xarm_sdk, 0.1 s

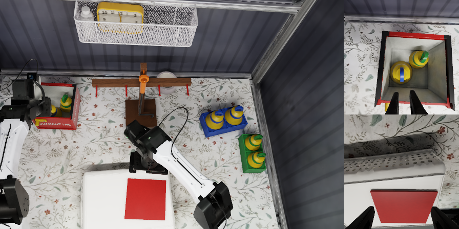R 280 -58 147, -10 3 -100, -8 -100 -2, 80. L 528 319 162, 56 0 -83, 2 -100 1, 17. Camera 2 -2 1205, 42 -13 -90, -6 -99 12
right.set_servo_cartesian([280.1, -58.3, 146.6, -178.9, 5.6, -4.6])
right.set_gripper_position(738)
left.set_servo_cartesian([528.5, 319.1, 161.7, 179.0, -33.9, 1.7])
left.set_gripper_position(159)

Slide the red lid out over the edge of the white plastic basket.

right.set_servo_cartesian([279.0, -60.3, 146.6, -179.6, 5.7, -4.7])
right.set_gripper_position(741)
left.set_servo_cartesian([528.6, 319.2, 161.8, 179.1, -33.9, 1.7])
left.set_gripper_position(153)
